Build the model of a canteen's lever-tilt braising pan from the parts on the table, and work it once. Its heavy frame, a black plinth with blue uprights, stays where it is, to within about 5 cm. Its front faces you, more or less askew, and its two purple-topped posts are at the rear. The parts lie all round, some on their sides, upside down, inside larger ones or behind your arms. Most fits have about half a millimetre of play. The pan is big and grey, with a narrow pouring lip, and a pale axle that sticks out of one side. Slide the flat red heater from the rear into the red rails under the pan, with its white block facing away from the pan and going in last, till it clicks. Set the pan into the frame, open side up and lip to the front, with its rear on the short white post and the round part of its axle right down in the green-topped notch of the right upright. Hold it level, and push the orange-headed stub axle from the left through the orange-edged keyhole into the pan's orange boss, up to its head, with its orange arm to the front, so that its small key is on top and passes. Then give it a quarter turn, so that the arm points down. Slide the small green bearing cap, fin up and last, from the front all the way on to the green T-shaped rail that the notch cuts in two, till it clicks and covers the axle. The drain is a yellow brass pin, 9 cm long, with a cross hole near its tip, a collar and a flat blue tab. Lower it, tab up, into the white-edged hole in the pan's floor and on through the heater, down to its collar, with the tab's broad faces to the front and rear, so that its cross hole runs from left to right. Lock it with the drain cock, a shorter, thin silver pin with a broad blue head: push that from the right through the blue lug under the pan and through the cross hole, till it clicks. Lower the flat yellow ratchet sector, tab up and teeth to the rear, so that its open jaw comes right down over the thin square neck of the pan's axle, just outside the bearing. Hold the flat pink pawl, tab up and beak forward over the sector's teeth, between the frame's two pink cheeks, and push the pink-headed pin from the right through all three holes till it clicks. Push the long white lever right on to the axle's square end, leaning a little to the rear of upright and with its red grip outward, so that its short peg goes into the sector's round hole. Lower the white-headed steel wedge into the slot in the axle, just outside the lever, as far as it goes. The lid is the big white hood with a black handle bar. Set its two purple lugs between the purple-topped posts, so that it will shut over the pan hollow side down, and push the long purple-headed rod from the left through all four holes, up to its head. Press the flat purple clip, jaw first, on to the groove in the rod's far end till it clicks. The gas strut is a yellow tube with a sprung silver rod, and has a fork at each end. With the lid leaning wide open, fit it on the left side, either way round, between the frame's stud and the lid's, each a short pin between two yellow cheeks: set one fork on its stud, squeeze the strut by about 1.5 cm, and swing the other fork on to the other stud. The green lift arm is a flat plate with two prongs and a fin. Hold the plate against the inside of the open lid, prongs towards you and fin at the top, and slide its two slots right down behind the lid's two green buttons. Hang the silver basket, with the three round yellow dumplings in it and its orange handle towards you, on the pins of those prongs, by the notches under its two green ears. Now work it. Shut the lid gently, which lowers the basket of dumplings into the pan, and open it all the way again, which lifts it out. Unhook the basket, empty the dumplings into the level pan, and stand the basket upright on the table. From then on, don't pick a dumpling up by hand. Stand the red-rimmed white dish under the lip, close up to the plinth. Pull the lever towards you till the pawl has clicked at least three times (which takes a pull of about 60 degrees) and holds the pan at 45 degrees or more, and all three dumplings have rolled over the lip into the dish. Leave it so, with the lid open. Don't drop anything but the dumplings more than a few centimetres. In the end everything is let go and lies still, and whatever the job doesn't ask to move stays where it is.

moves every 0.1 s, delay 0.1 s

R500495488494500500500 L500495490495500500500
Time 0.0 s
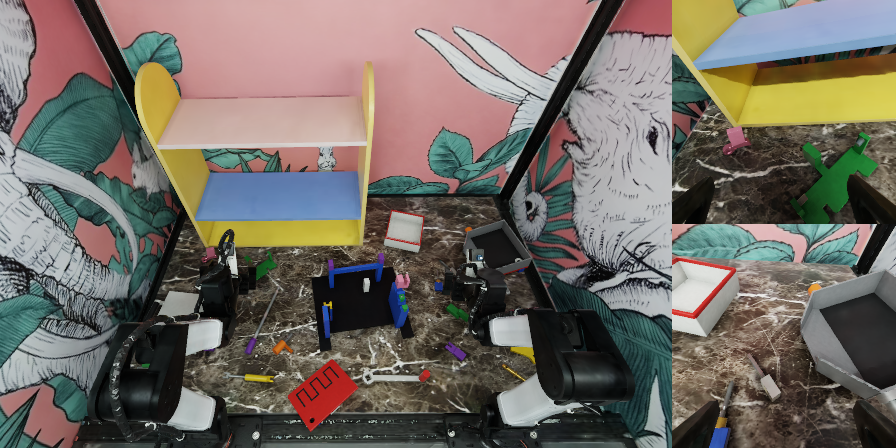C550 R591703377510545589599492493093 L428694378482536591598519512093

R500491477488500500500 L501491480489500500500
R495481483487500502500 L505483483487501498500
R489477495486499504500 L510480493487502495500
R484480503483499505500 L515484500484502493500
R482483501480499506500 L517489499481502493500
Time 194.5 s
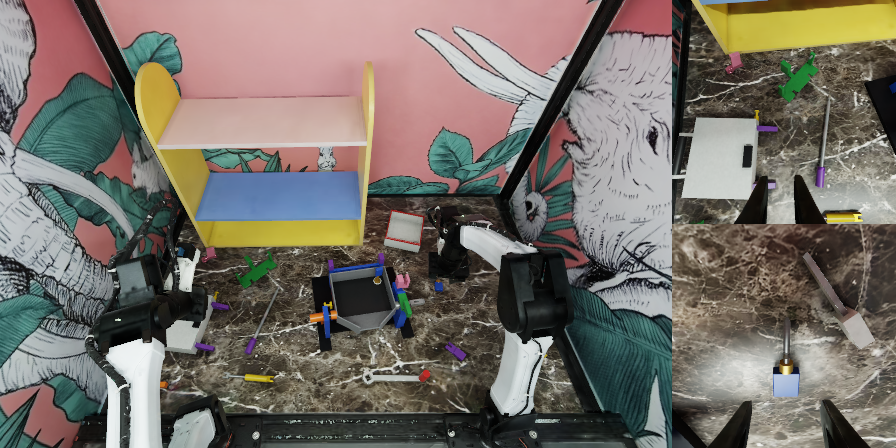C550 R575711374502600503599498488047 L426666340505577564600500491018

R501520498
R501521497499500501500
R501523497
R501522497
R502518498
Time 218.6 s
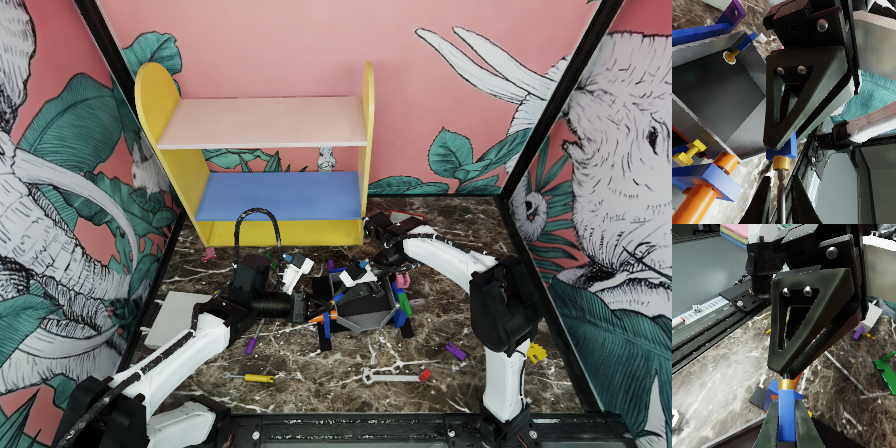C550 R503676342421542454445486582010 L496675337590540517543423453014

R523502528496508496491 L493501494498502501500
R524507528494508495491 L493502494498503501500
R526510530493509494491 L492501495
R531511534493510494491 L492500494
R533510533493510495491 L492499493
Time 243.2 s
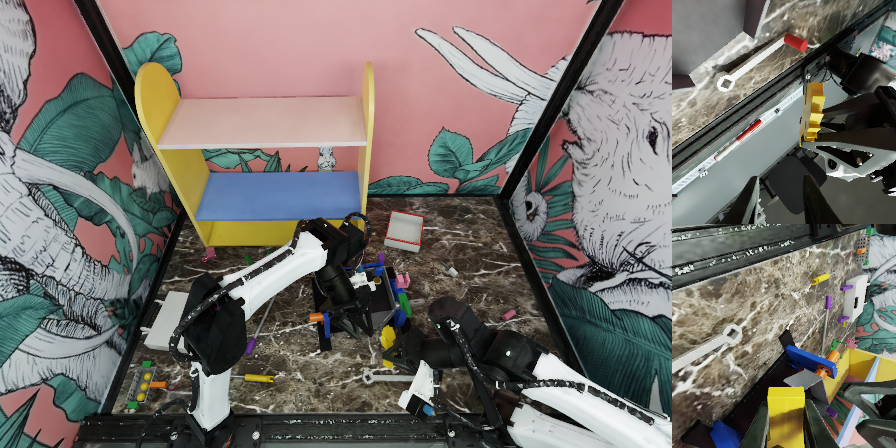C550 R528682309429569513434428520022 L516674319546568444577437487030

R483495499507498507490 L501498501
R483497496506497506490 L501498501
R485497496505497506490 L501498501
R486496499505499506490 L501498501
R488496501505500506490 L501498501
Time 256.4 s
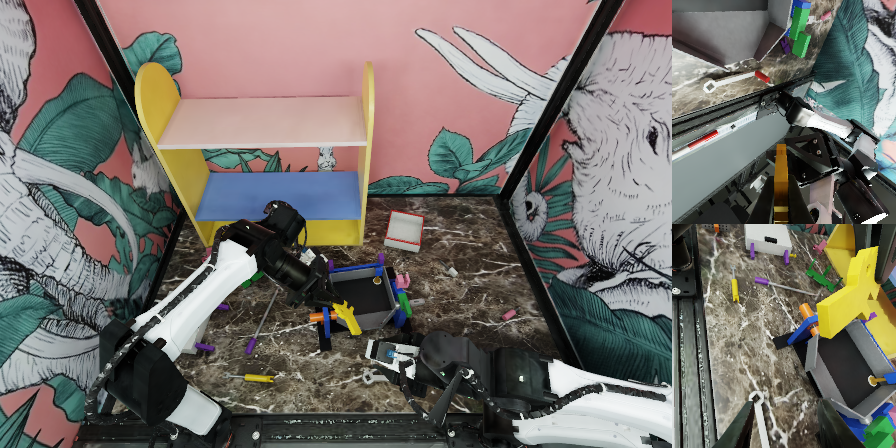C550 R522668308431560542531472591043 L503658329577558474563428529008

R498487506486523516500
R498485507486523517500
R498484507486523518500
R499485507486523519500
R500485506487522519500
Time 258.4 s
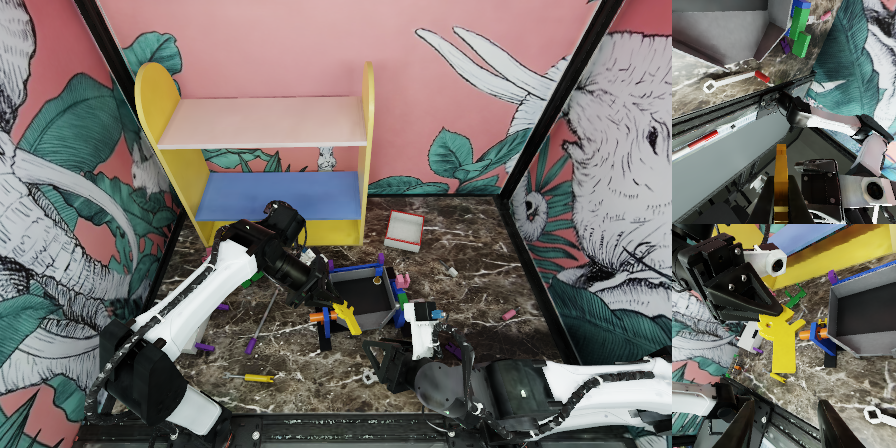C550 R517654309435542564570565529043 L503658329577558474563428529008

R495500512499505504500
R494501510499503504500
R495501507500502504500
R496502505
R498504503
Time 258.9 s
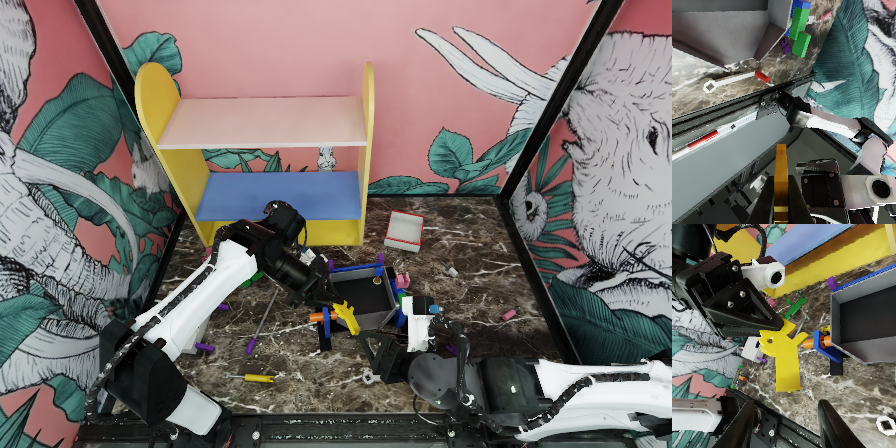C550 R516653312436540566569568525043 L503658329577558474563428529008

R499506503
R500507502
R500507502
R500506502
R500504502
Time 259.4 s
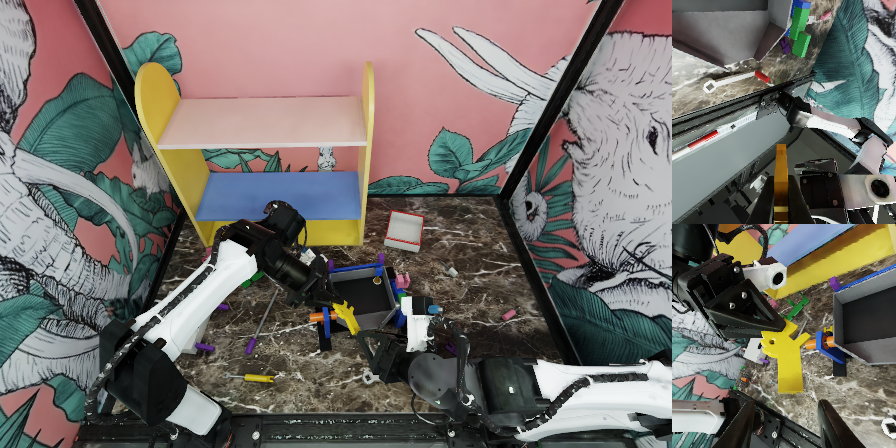C550 R515654312436539566568569525043 L503658329577558474563428529008

hold
hold
hold
hold
R496503505
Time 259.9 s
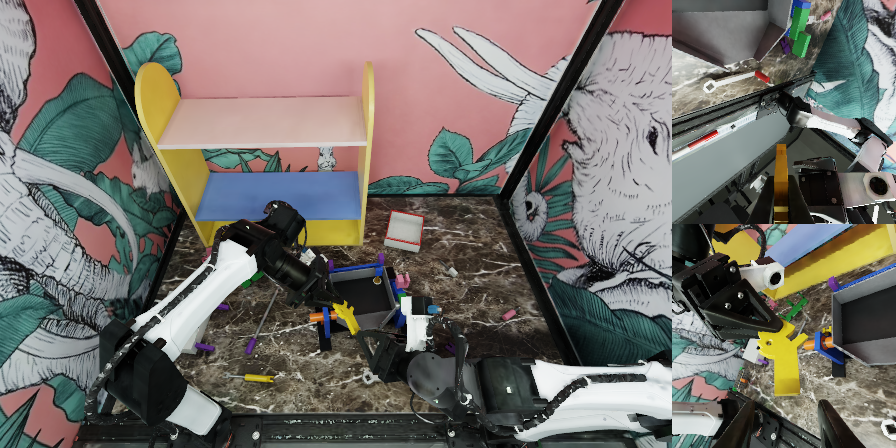C550 R515654312436539566568569525043 L503658329577558474563428529008

R492506509
R489508510501499500500
R489507508
R491502504501497502500
R492498503500498503500
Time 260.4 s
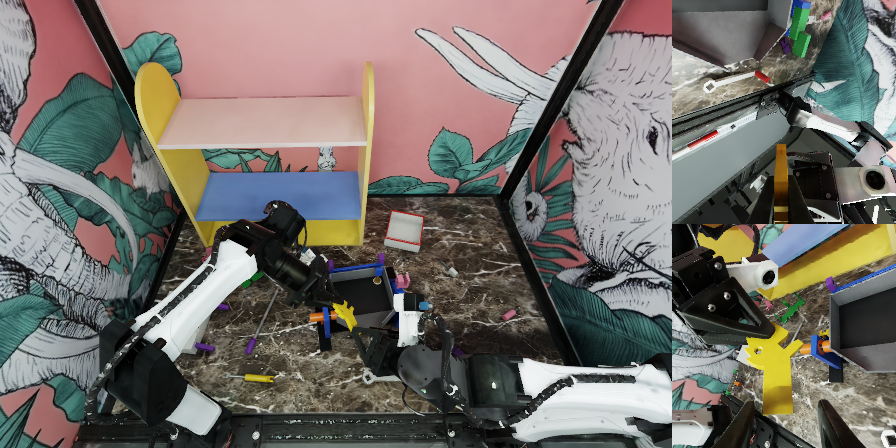C550 R513658316437540567569568525043 L503658329577558474563428529008

R492498503500498503500
R492500504
R492502505
R492502505
R494501503
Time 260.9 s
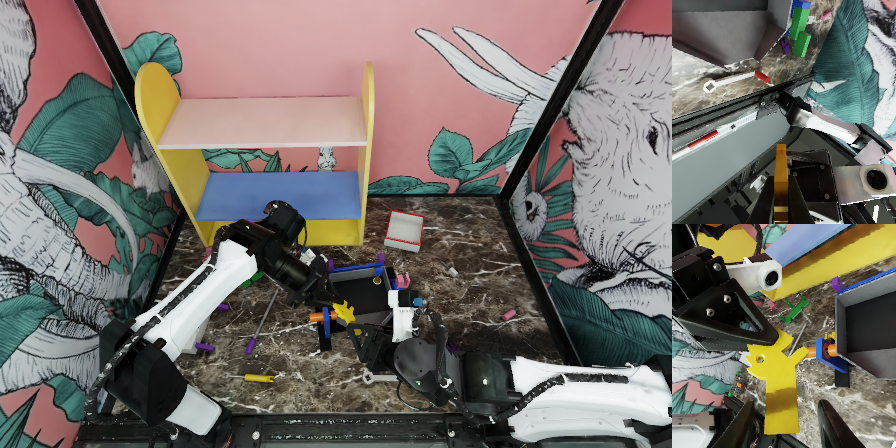C550 R511658318436539566568569525043 L503658329577558474563428529008

R496500501
R498498499
R499498499
R499499500
hold
R499499500500500500460
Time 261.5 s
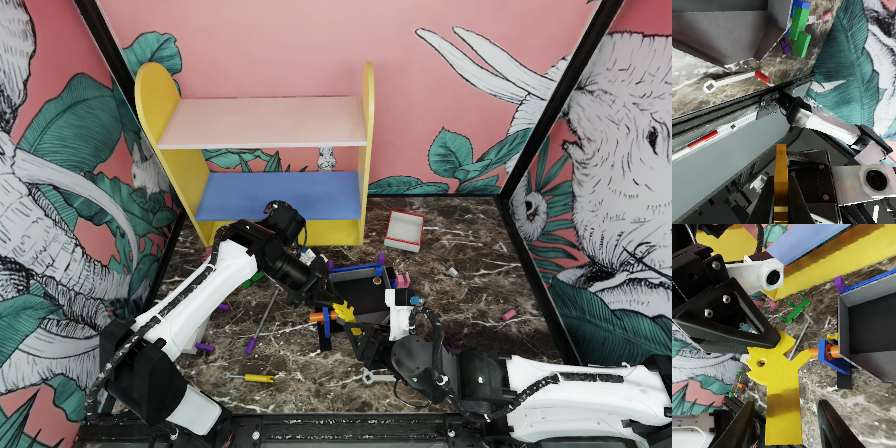C550 R510659318435538566567569526043 L503658329577558474563428529008

R500499500500500500460
R500500500500500500478
R500500500500500500479
R500500500500500500479
R500500500500500500479
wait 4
L500500499500500500514
L501500498500501500510
L501500498500501500508
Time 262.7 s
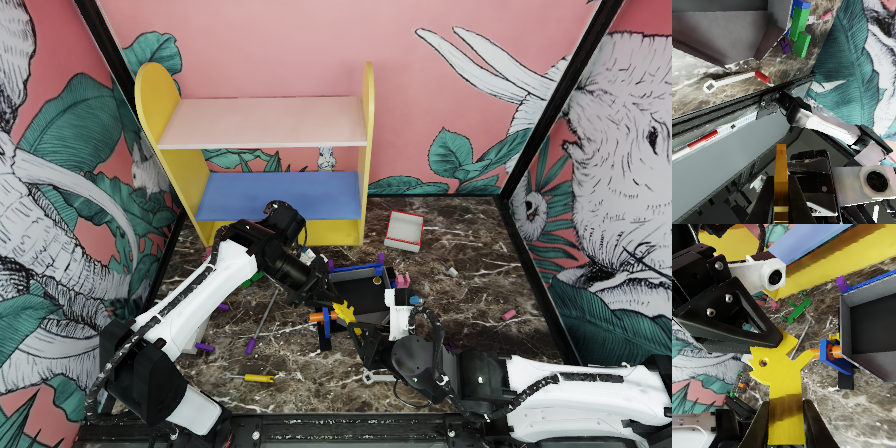C550 R509658318435538566567569526022 L503658329577558474563428529018

hold
hold
hold
hold
hold
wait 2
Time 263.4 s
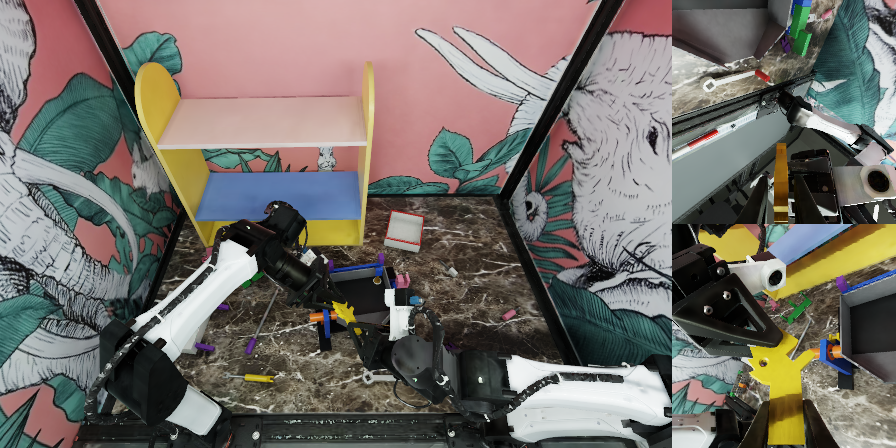C550 R509658318435538566567569526022 L503658329577558474563428529018

hold
R506505507492502502490 L495498500
R511510514484503503490 L490495500499501500500
R519511521478507505490 L488493502
R523507522475508508490 L487492503
R524499518475508511490 L487495504
R524493516476509513490 L487496503498500500500
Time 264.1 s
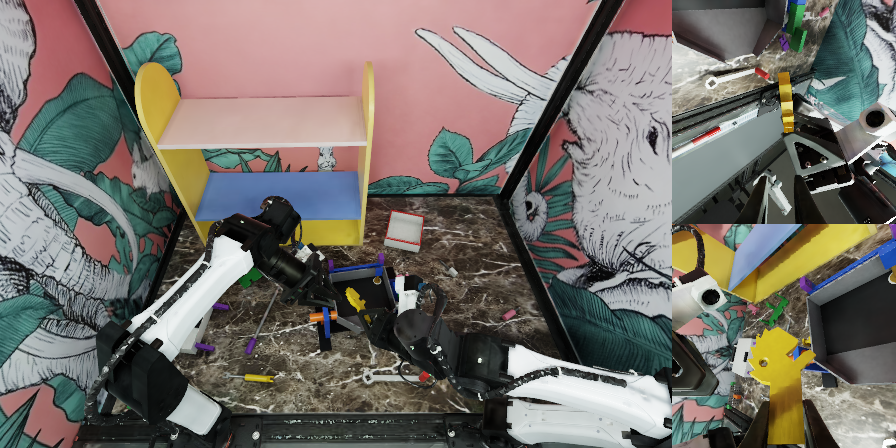C550 R516664328442550564567574504022 L501655329577558474564428527018

R523490512477508515490 L483498508503500501500
R522489509478508515490 L479499512508499501500
R522494507479508515490 L472504517516498503500
R521498504480508516490 L467510520522497505500
R521502502481509516490 L461512519526497508500
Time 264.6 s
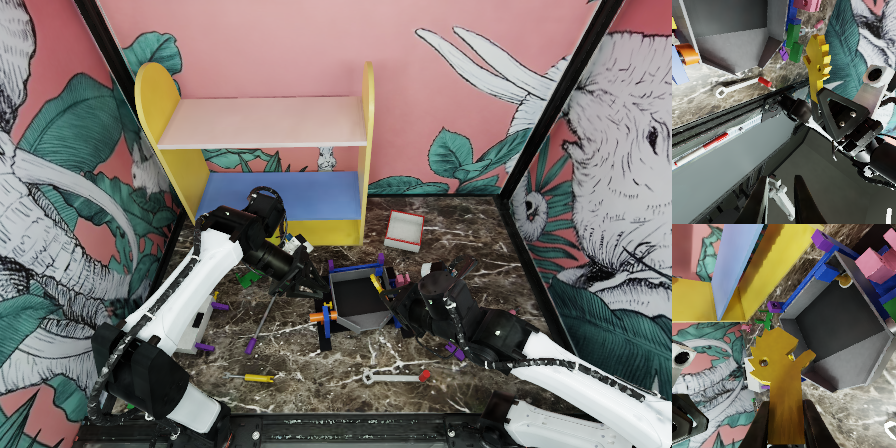C550 R528664337444558560553580472022 L494653334578560480563426522018

R520505501481509516490 L457514517528497510500
R520509499481509516490 L455515518529497512500
R521512497480509515490 L453518519529497513500
R520511496480509516490 L453518518528497514500
R519509495482509516490 L453517518527497516500
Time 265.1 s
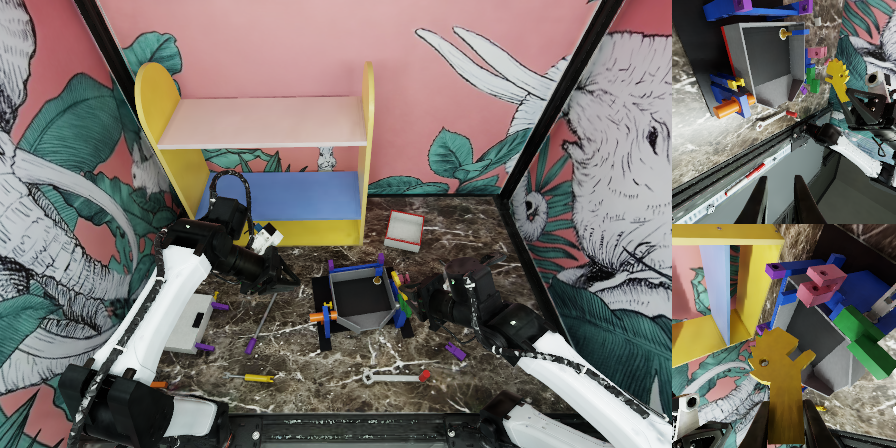C550 R539667342444561557531578446022 L478656339571570506570428502018

R518507496485509514490 L453516516526497517500
R518506496488509512490 L452515515525496518500
R510506497493505509490 L450515513524496520500
R502508496497502506490 L450514512523496521500
R496510495499499504490 L449514510522496523500
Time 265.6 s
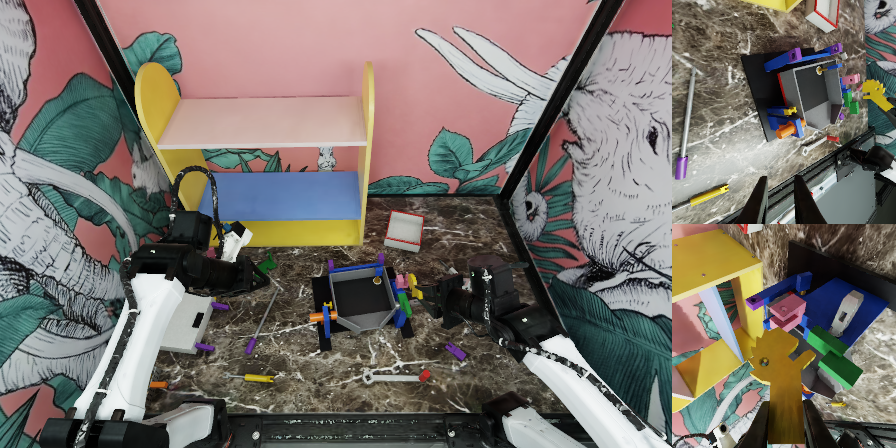C550 R548671343445562555512572431022 L461659343557576531582444487018

R496508498501499503490 L448514509520495524500
R496504499502499503490 L448513506519495525500
R496502499502499503490 L449512505518495525500
R496499499502498503490 L461510505513496520500
R496499499502498503490 L465509504510496518500
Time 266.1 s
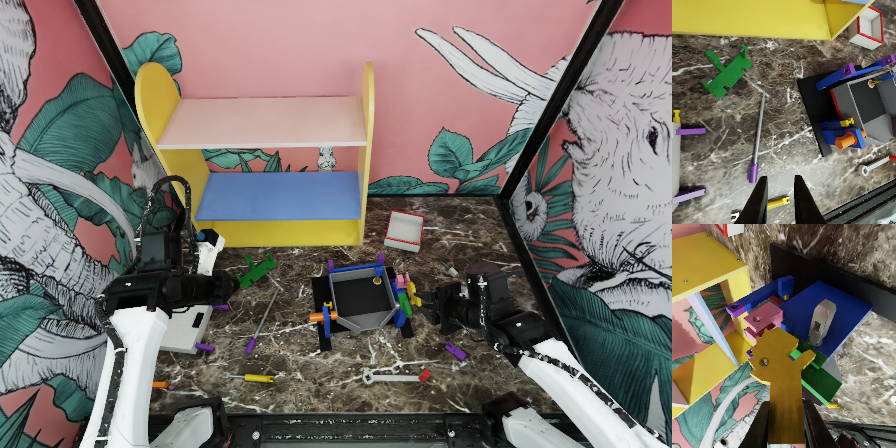C550 R548677342444564554511570429022 L444663342534579551594470483018

R496499499502498502490 L468508503508496516500
R497500499502499502490 L468509501507494515500
R498499499 L474507501506495512500
R498497500 L478506501506496511500
R497495500502499502490 L479507502505496510500
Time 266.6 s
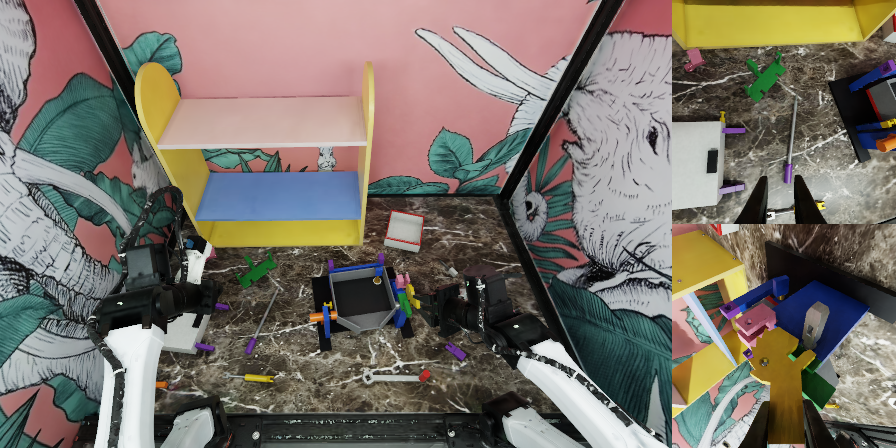C550 R547679342444564553511569429022 L434664341519578559598487485018

R497494500502499502490 L480507501504496509500
R497494500502499502490 L481506501504496508500
R498494499 L482505501504496508500
R498495499 L483506501503496507500
R498496499 L483506501503496507500
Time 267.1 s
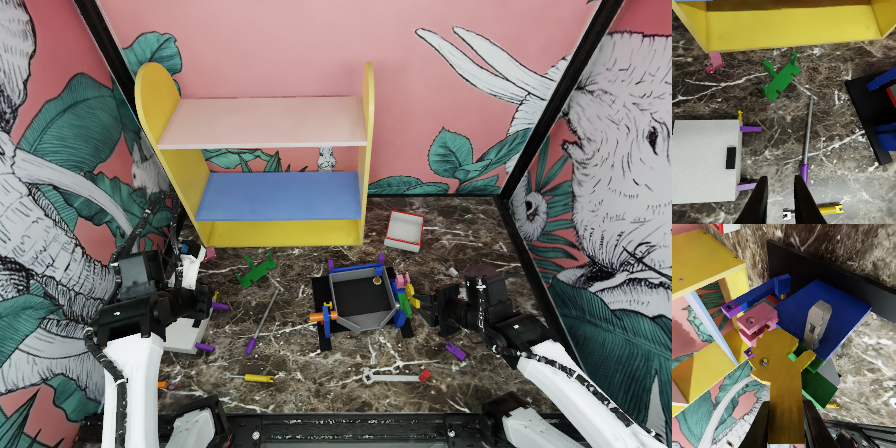C550 R547678342443562553511570430022 L430665340513578561599493487018

L485505502503496506500
L488505503502497505500
L491504503502497504500
L492504504502497504500
L492504504502497503500
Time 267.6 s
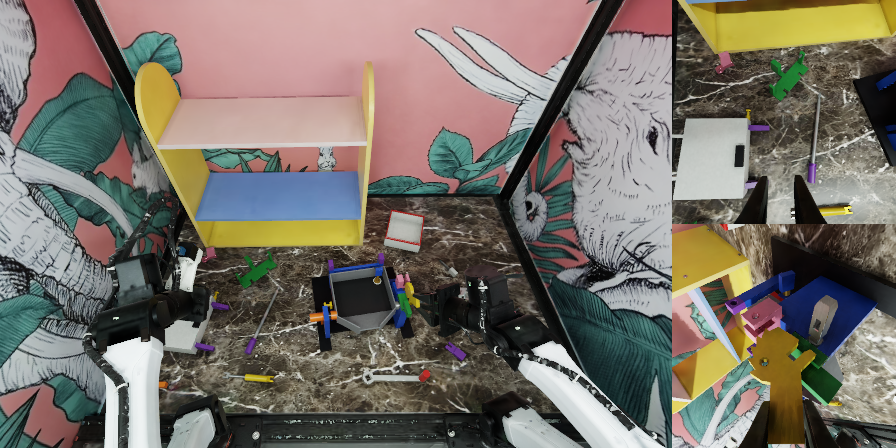C550 R547678342442561554510571430022 L428665340510577562599497488018

L492504503502497503500
L494503503501498502500
L495501502
L497500502
hold
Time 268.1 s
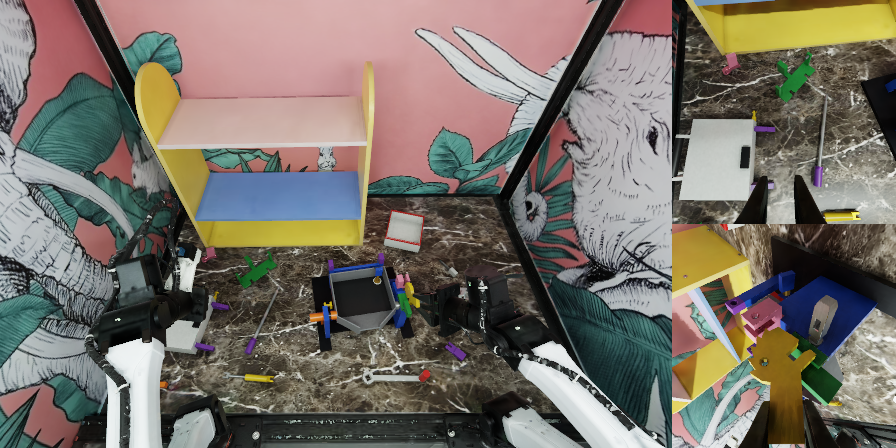C550 R547678342442561554510571430022 L427666340507577564600500490018

hold
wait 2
R500504500
R500506500501499499490
R500507500
R500503501
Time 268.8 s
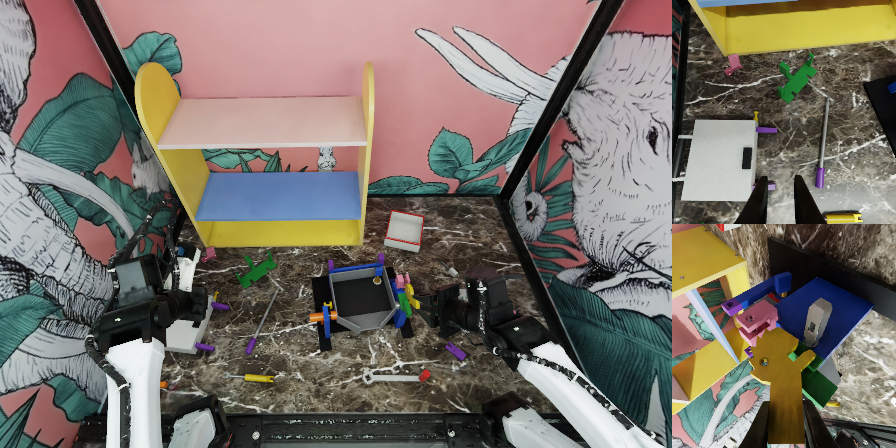C550 R547680341442562553510570430022 L426666341506577564600500490018

hold
R500498502
hold
hold
hold
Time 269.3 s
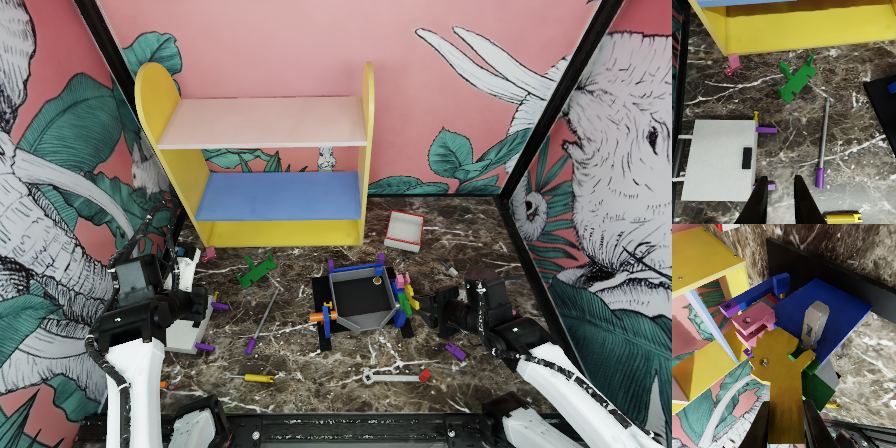C550 R547680341442561554510571430022 L426666341506577564600500490018

hold
hold
hold
R500499500
hold
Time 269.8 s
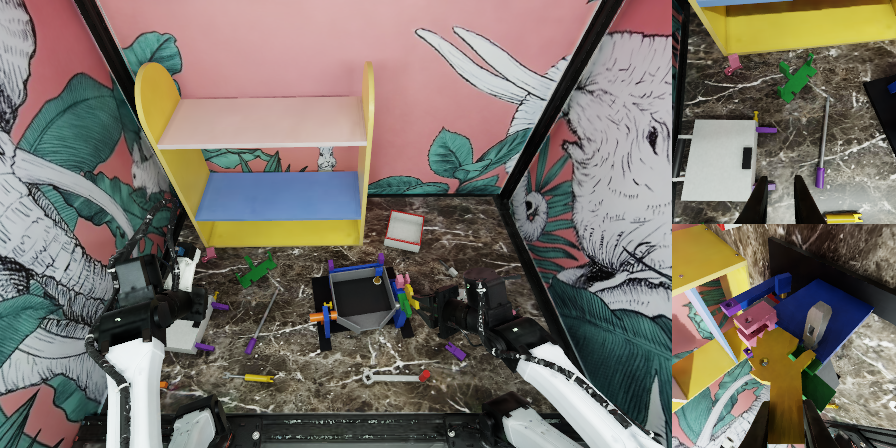C550 R547680342442561554511571431022 L426666341506577564600500490018

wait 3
R500501500
R500502501500500501490
R498503500
R497504500
R497505500
R498505500
R499507499
R500509499
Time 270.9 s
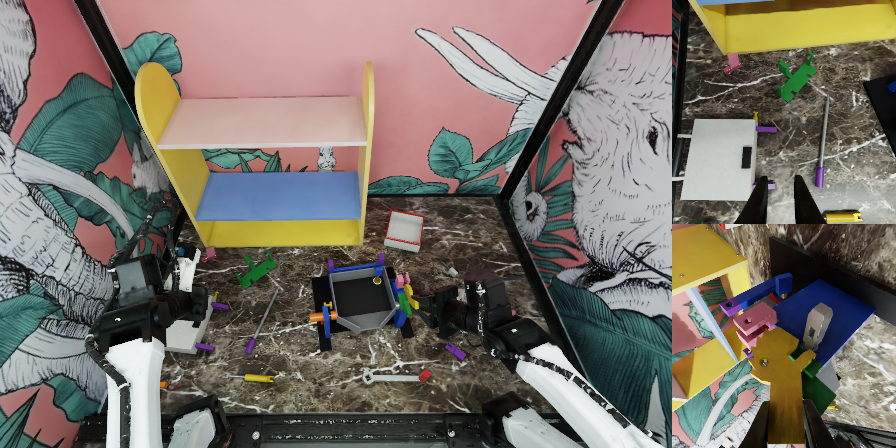C550 R547680342442560555511572432022 L426666340506577564600500490018

R500508499
R500508498
R500508497497500500490
R500508497497500500490
R500507497497500500490
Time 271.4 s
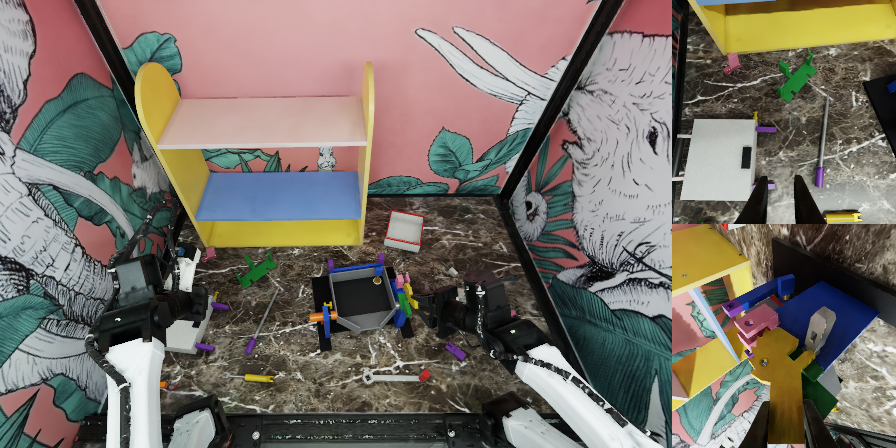C550 R547681342442559555511573433022 L427666340506577564600500490018

R500507497497500500490
R500506497497500500490
R500505497497500500490
R500505497
R500505497
R500505497
R500505497
R500505497
R500504497
R500504497
R500504497
R501504497
R501504497
R500504497
R501505497
R501505498
R501505495498500499490
R501505493
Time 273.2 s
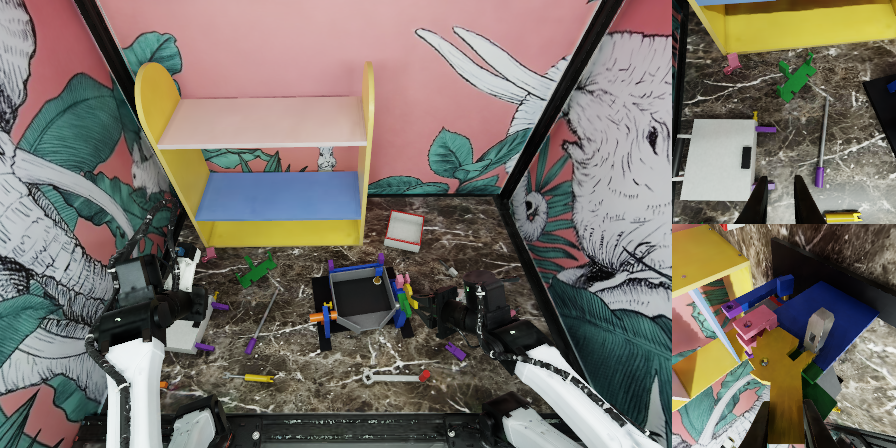C550 R547681343442559556510573433022 L427666340506577564600500490018

R501503492
R501505491
R500505493
R500504496499500499490
R500505499
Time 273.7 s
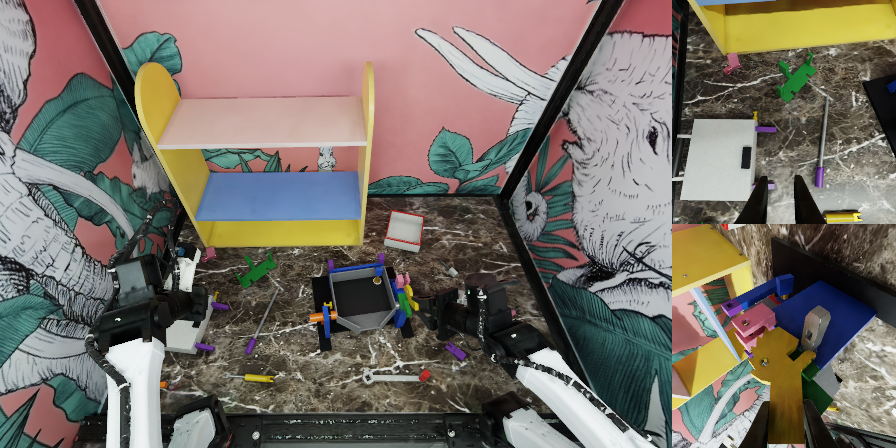C550 R547682341442560555510573432022 L427666340506577564600500490018

R499502501
R499499502
R499497502
R499496501
R499496501
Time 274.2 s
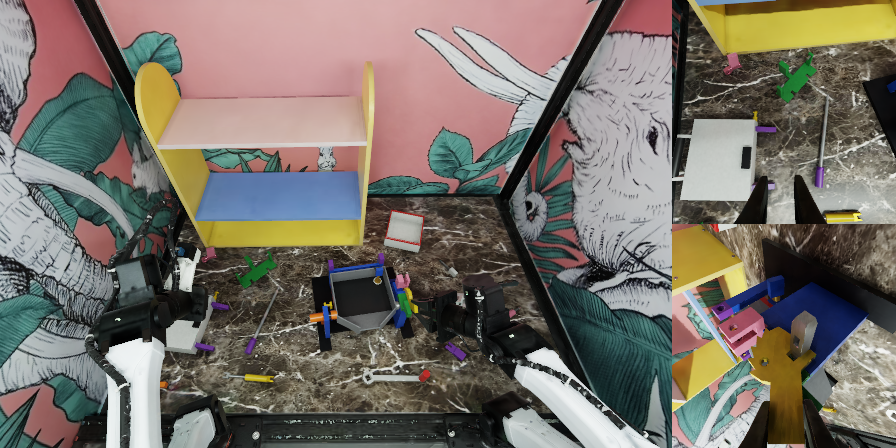C550 R547684341442560555511572432022 L427666340506577564600500490018

R499495501
R500496501
R500496501
R499495501
R499495501
R500495501
R500495501
R500495501
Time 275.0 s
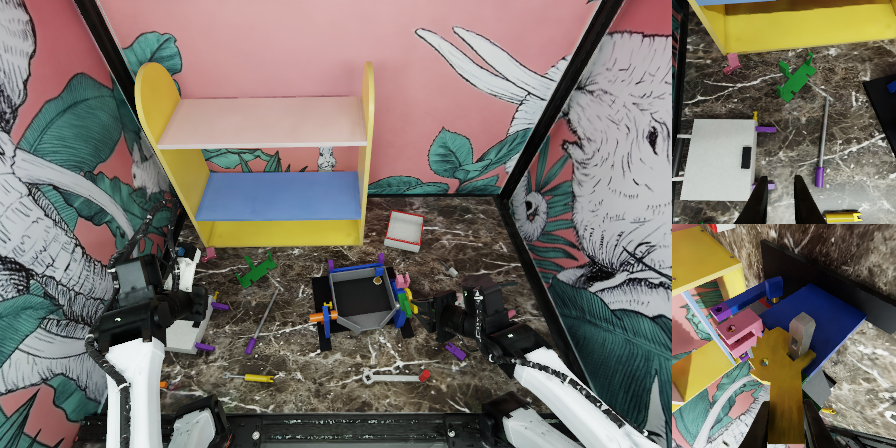C550 R547684341442561555511572432022 L427666340506577564600500490018

R499495501
R500500500499500500490
R501504499498500500490
R502507498497500499490
R502510497496499499490
R502513496495499499490
R503516495494499498490
R503518494492499498490
R503519493492499498490
R503518493493499498490
R502516493493499498490
R503517493493499498490
R503517493493499498490
R503516493494499498490
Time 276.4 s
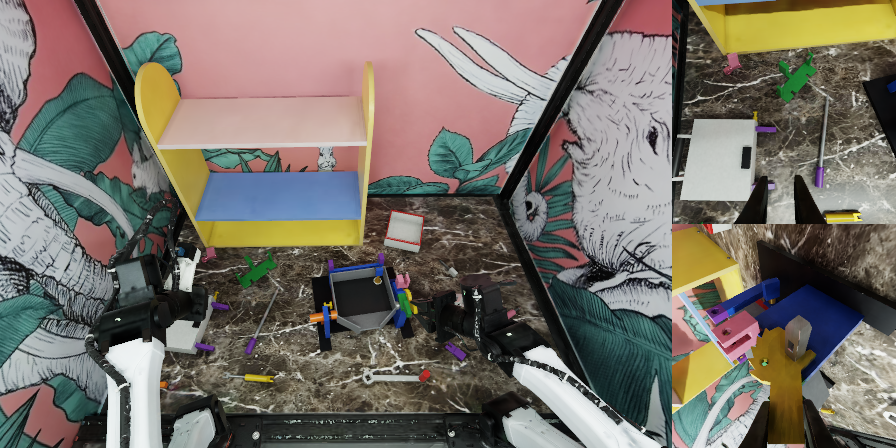C550 R547685341442561554511571431022 L427666340506577564600500490018

R502515493494499498490
R502514493495499498490
R502513493495499498490
R502511493495499499490
R502511493495500499490
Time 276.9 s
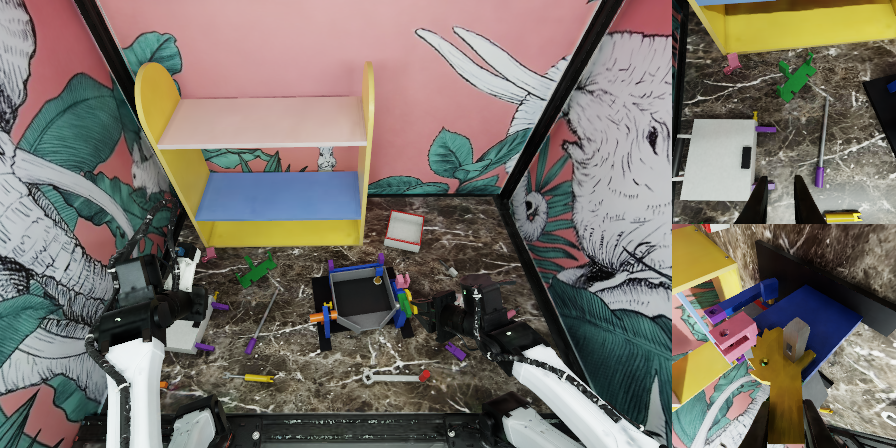C550 R547685341442562553512571431022 L427666340506577564600500490018

R502510493495500499490
R502510493495500498490
R503510494495500498490
R503510494496500498490
R503510494496500498490
R502510494496500499490
R502510494495501499490
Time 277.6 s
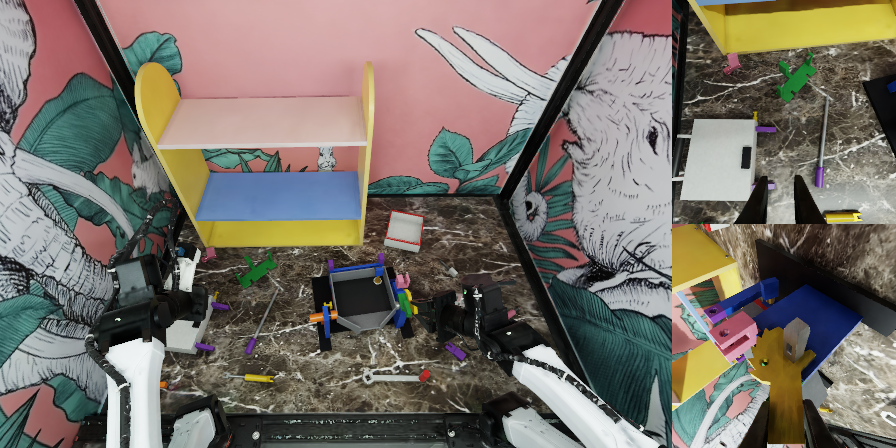C550 R547685341441561553512571431022 L427666340506577564600500490018

R502510494495501498490
R503510494496501498490
R503510494496501498490
R502507496497501499490 L492499513503497503529
R501504498498500499490 L484498526506494505529
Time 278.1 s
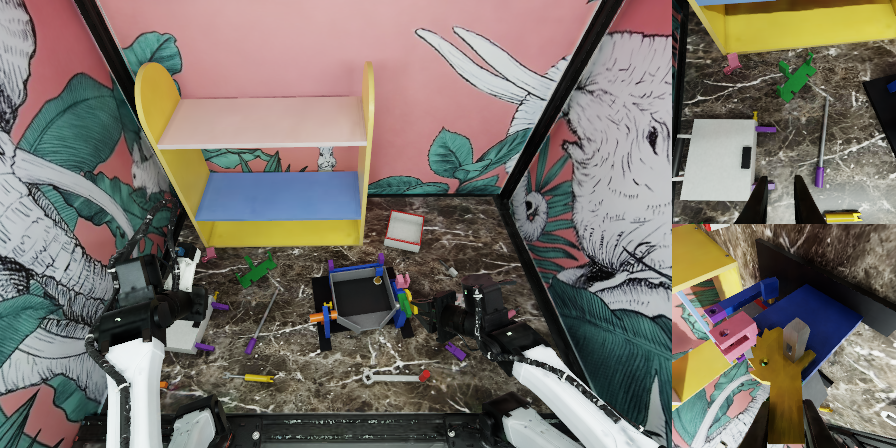C550 R547685341441561553512571431022 L426666341506577564600500490031

R500501500499500500490 L477497538508491508515
L479497534508491507500
R500501500500500500514 L479499536508490507500
R500501500500500500510 L477500538509489507500
R500501500500500500508 L476501544510488508500
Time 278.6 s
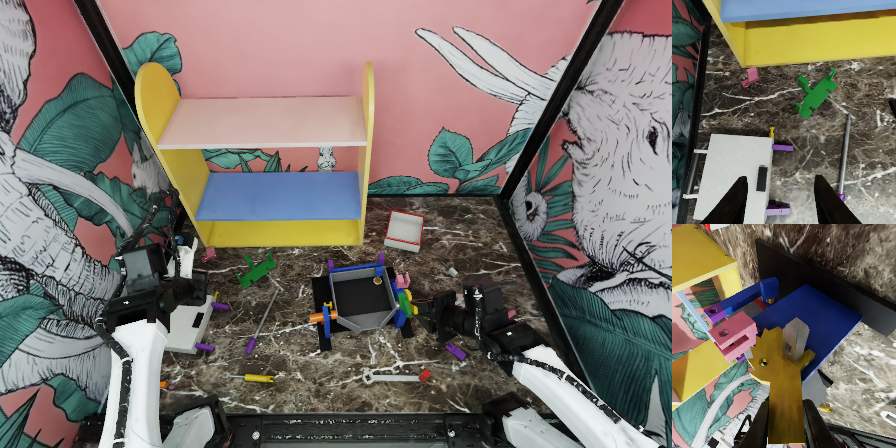C550 R547687340441563551513569429033 L420668352496574568600507498046

R499496505 L479501538508489507500
R500496505 L479502539509489507500
R500496505 L479501541511488507500
R500496505 L478506545511487507500
R500496505 L482504535509489506500
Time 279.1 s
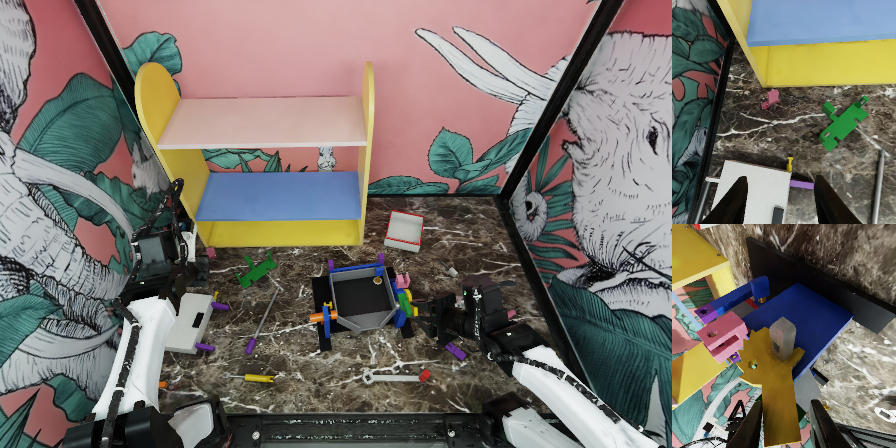C550 R547687340441563551512569429032 L415673365486570570599513507046

R501496503 L483503535511488506500
R502495501502500500500 L483503537513486506500
R503495499 L483509541513485506500
R504495498501500499500 L484516542514484506500
R505494497 L484516541515483506500
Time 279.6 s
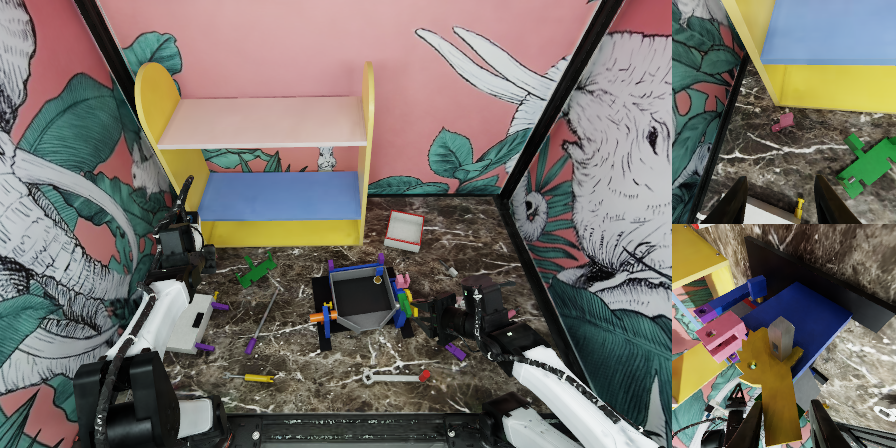C550 R547687339441563550512569428032 L411680378474565572597517519046

R505493498 L486509535516484506500
R505490500 L488511530515485505500
R505487502504501499500 L491515525513486505500
R505486505505501499500 L494518520511488504500
R506483505506501499500 L497524516509488503500
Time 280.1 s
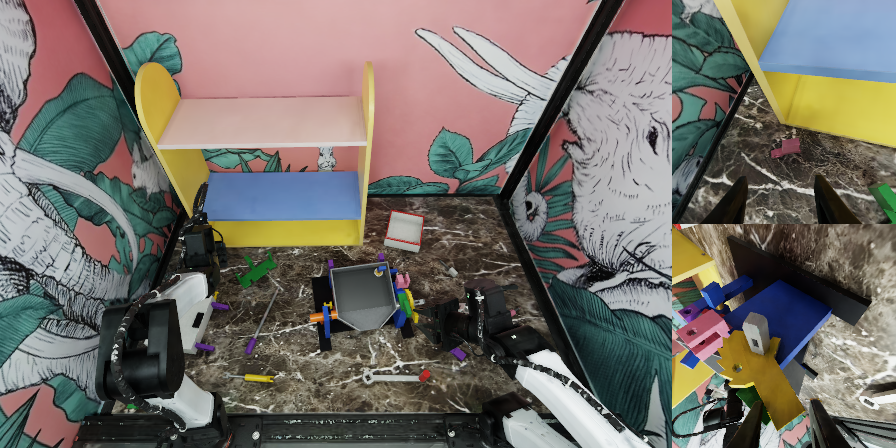C550 R549688336441566546513565425032 L409692389462557573592521533046

R506480506507500499500 L498526513509488503500
R508475507510501499500 L497514510509490503500
R508471510513501499500 L495504506508492502500
R517478521515504492500 L493491504508493502500
R526486532516507484500 L494488504507494501500
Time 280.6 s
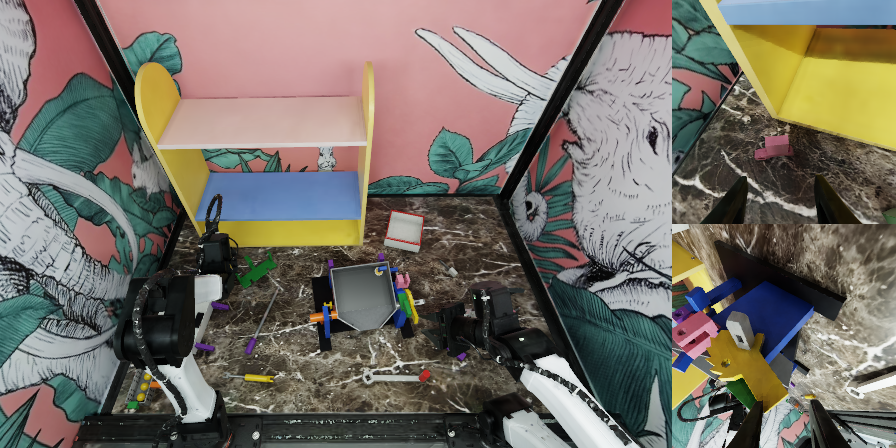C550 R552689331442570542514559421031 L410703392455554572589522539046

R522478542521507486500 L495492503505495501500
R528476552525508483510 L496494502504496501500
R533474559527509480510 L497495502503497501500
R529470559528508482506 L499497501
R532469560528507479500
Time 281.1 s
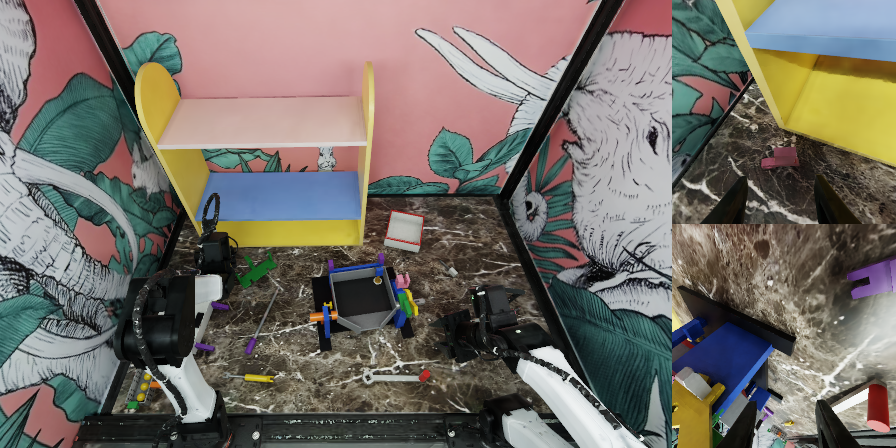C550 R561699330458583536522548415040 L408700393452550572587520544046

R537470562528507477500
R531466560528506481500
R523463557528505486500
R527463558527505483500
R523462557527505486500
